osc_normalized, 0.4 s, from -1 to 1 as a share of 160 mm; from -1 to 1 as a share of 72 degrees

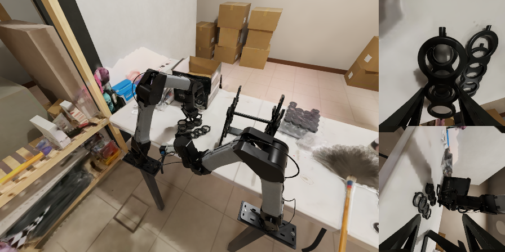R 154 155 125, 74 62 -28, 20 19 96, 78. L 360 209 64, 0 -4 -100, -52 -86 3, 60. Camera -276 -107 706, 63 32 -71, 45 -89 0

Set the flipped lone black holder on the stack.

[0.000, 0.000, 0.000, 0.000, 0.000, 0.000, -0.70, -0.015, -0.009, -0.052, 0.019, 0.006, -0.004, -0.05]
